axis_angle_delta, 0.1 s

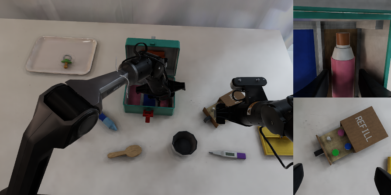R 291 -240 126, 43 2 -90, 4 -100 0, 96. L 393 -38 29, 9 -26 -96, -2 -97 26, 38. Camera 6 10 693, 50 2 -87, 5 -100 1

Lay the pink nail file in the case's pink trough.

right position: 0.0 0.0 0.0; gripper: 9.6
left position: -0.1 -0.1 -0.2; rotation: 0.44 0.51 -0.74 0.1; gripper: 3.3
